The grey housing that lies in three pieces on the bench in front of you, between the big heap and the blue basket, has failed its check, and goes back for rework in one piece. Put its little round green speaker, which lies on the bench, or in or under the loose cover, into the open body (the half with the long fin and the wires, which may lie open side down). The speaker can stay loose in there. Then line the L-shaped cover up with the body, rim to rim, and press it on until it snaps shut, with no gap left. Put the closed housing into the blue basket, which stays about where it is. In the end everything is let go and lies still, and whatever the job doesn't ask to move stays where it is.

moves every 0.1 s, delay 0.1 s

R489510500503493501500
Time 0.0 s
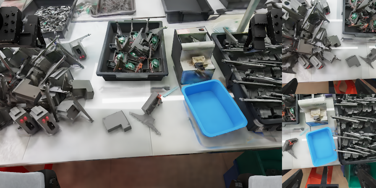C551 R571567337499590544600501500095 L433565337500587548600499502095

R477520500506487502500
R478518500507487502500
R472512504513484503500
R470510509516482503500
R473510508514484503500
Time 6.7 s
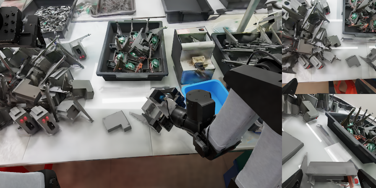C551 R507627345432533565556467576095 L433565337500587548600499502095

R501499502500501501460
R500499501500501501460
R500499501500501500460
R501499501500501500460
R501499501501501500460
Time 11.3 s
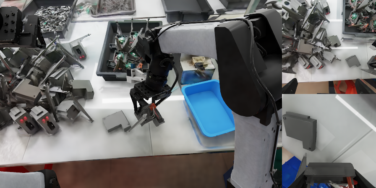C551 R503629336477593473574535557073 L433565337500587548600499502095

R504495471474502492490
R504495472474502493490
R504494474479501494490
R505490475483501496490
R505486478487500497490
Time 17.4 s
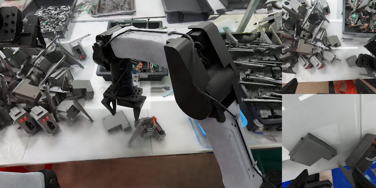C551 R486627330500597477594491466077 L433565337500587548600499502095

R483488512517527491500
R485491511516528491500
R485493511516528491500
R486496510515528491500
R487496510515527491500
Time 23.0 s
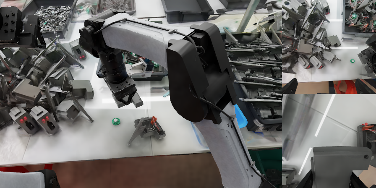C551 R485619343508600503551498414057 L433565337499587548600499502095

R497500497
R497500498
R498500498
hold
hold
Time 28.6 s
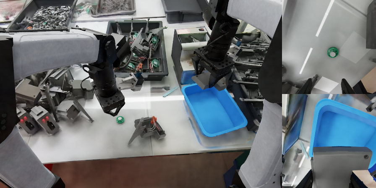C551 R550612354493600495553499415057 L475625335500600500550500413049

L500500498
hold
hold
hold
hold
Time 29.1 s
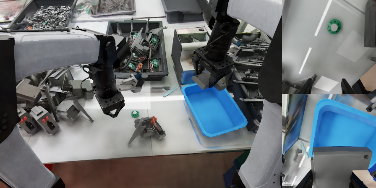C551 R550612354493600495553499415057 L475625334500600499549499413049

L514500505501504498500
L525501509502508496500
L532501512503511495500
L526498514504508495500
L524496516505506494500
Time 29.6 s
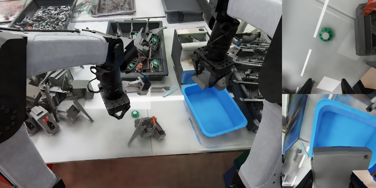C551 R550612354493600495553499415057 L481627334502600498542497409049

L522496516505505495500
L522496516505506495500
L521497515504506495500
L518496514504505495500
L517496513504504496500
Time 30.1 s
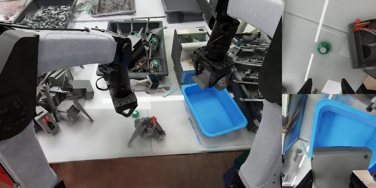C551 R550612354493600495553499415057 L487627337506600499535497407049

L516496512504504496500
L516496512504504496500
L516496512504503496500
L513496512504502497500
L511496511504501497500
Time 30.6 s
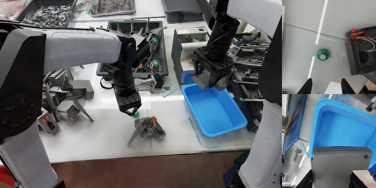C551 R550612354493600495553499415057 L490627338508600500532497405049

L508496510504501497500
L507496510503501497500
L507496509503501497500
L507496509503500498500
L506496508503500498500
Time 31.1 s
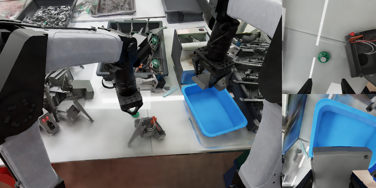C551 R550612354493600494553499415057 L491627339509600501531498405049

L504498506
L502499502
hold
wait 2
L501515501
L503530503
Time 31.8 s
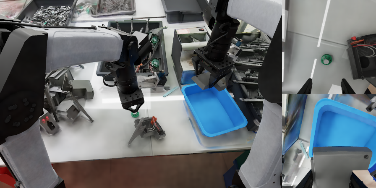C551 R550612354493600494553499415057 L492626340510599503530500405049

L502531502
L500533499
L501528500
L501523500
L500520498
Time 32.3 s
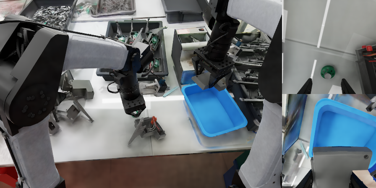C551 R550612354493600494553499415057 L493637342510599503530500405049

L499514497
L498510497
L497508496
L496507494
L495507493
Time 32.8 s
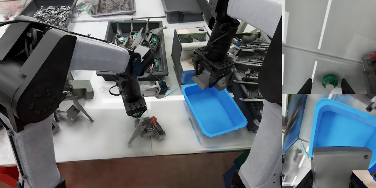C551 R550612354493600494553499415057 L494639343511599504530501405049

L495507493
L495507493
L496505494
L497503496499499501460
L499501498499499500460
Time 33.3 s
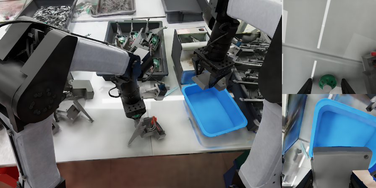C551 R550612354493600494553499415057 L493641341510599503530500405029

L499500499500499500472
L499500500500500500475
L499500500500500500475
L499500500500500500475
L499489500
L498477500
L507467509500497506490
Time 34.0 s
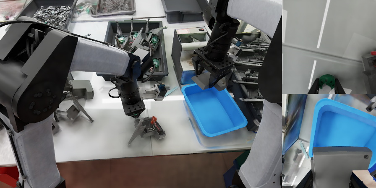C551 R550612354493600494553499415057 L493641341510600502530499405026

L515458517500495511490
L525456512502493517490
L522467493499491523490
L510478468496489526490
L502481461496489525490
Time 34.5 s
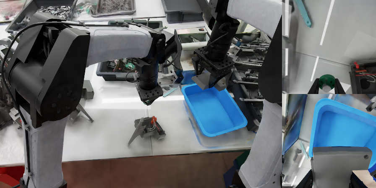C551 R550612354493600494553499415057 L506627343496600504534505406026

L496481465498489522490
L494482476500491517490
L492487482501493514490
L491490484501494511490
L493492487502496509490
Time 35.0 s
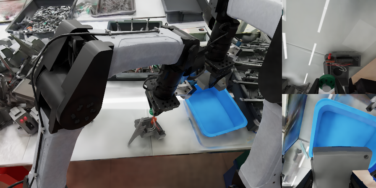C551 R550612354493600494553499415057 L508623331478598499541508409026

L495493489502497507490
L496494491502498506490
L495494492502498506490
L494495492501499506490
L494495491501499506490
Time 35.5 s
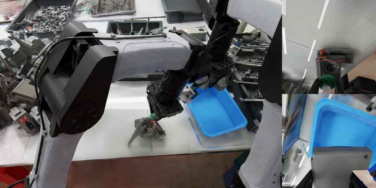C551 R550612354493600494553499415057 L509623327475597499543511410026

L493495493501499506490
L492495495501499505490
L491496498501500505490
L491496499501500505490
L492495500501501504490
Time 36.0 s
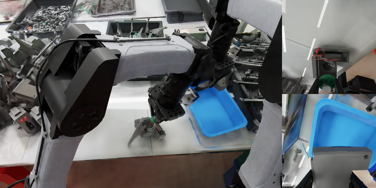C551 R550612354493600494553499415057 L510623325473596499544511411026

L493495500501501504490
L494495500501501503490
L496496500
L498497500
L500497500
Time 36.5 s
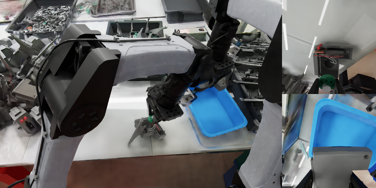C551 R550612354493600494553499415057 L507622325470595500543513411026

L501497500
L501498500
L501498501
L501498501
L501498501
L501498501
L501498501
L501498501
L501498501
L501499501
hold
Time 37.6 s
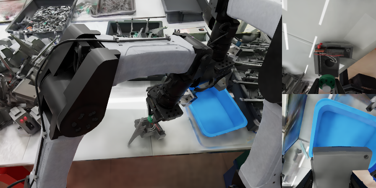C551 R550612354493600494553499415057 L507622325470595500542514410026

hold
hold
L499506499
L497511499499500500490
L496515498
L496515498
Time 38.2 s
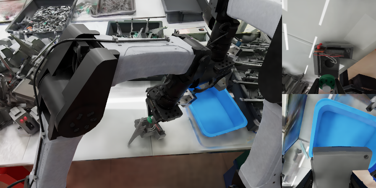C551 R550612354493600494553499415057 L507623325469595500542514410026

L498513499
L498512499
L498511500
L497511499
L497510499
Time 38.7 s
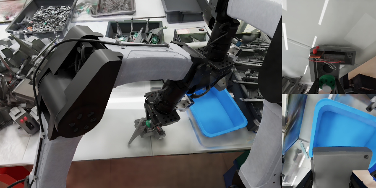C551 R550612354493600494553499415057 L506628324469595500542514410026

L497507500
L498505500
L499503501
L499502501
L498502500498500500514
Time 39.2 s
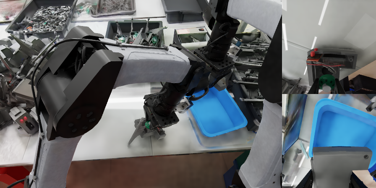C551 R550612354493600494553499415057 L506629324470595500542514410026

L498502500498501500509
L498502500499500500508
L498502500
L499502499
hold
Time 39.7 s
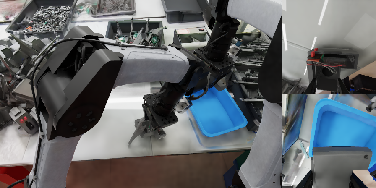C551 R550612354493600494553499415057 L505629324470595500542513410035

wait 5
L504489502
L508478504
L502468513501496498500
L493465519501492496500
L486476514500492498500
L478476515501489496500
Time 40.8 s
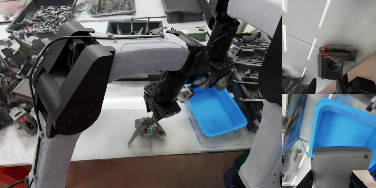C551 R550612354493600494553499415057 L505621330474596499548513413035

L477475517502488493500
L478475518503488492500
L472477519504487492500
L471480517504487492500
L474483514504488492500
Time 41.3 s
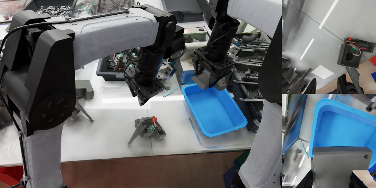C551 R550612354493600494553499415057 L494612337483599500564512424035

R487503493499500502490 L475482515505488492500
R475506485498500504490 L476482515506488491500
R464508479497500505490 L475482515506488491500
R459508480498501507490 L473481516507487491500
R459508482498502507490 L473480516507488491500
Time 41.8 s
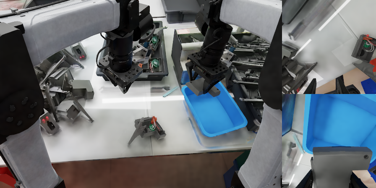C551 R542614347491599490554497416057 L481604343492600505578509438035

R460508482498502508490 L474481515507488491500
R459509482498502508490 L473481513508488492500
R458509482498502508490 L473481511509488492500
R458509482498503508490 L472481509509489493500
R457509483498503508490 L472480509510488493500
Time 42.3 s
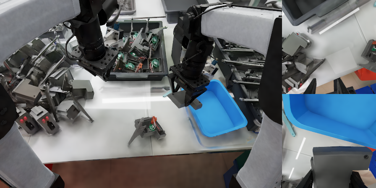C551 R527617337485598486555497417057 L467597346499599513589507455035

R458509482497503508490 L471480508510488493500
R457508482497503508490 L471481507510489493500
R462511484498503507490 L469480506511488493500
R466514486498503507490 L468479506512488493500
R472515490499503506490 L472480506511489494500
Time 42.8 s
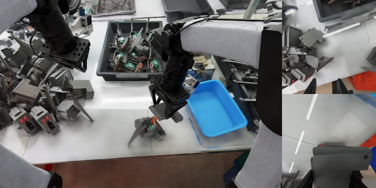C551 R513621328479596482555497417057 L452589346503597525597504474035

R480510497500503505490 L472479505512489495500
R487505502500503504490 L473480504512490495500
R492502504500502503490 L473481502512490496500
R495502503 L483486504510494497500
R496502502 L488488505509496498500
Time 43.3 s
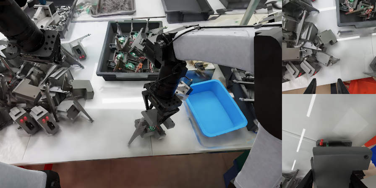C551 R509623327476596482554498416057 L440581343502593537600501492035

R496502502 L489490506508497498500
R497502501 L487490506508496498500
R498502501 L488489506508496499500
R499502501 L492490506507497499500
R499502501 L493491507507498499500
